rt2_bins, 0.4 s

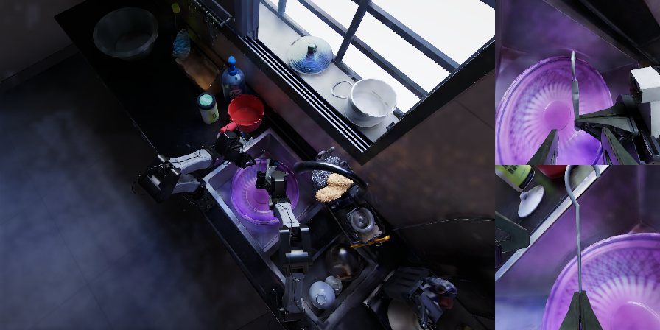R 282 199 10, 13 82 -56, 75 -45 -49, 3. L 278 253 71, 61 -48 -63, 4 -78 63, 41. Camera 18 -33 1101, 21 26 -94, 77 -64 0

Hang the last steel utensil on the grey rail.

0 128 128 122 126 129 129 254 131 126 120 125 133 127 140
